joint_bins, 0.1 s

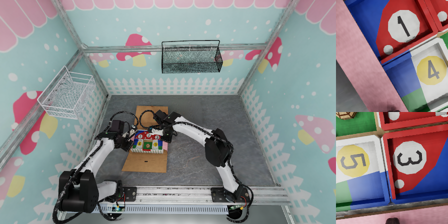R joints 49 125 109 -64 -5 -31, 294 52 75, 4 18 -98, 99 -17 0, 0. L joints -3 73 45 -45 8 29, 258 269 72, 28 -16 -95, -53 -85 -2, 0. Camera -89 23 881, 59 1 -80, 1 -100 -1

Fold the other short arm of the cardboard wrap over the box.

128 128 128 128 128 128 0 128 128 128 128 128 128 0
